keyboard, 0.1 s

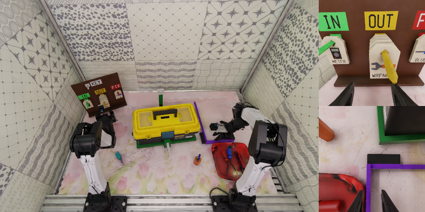R 307 830 428, -54 84 -6, -8 2 100, 28. L -365 797 597, -40 9 91, 92 2 40, 57. Camera 895, -2 78 62, 100 2 0

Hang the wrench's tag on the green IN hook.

R> x1 L> d2 w2
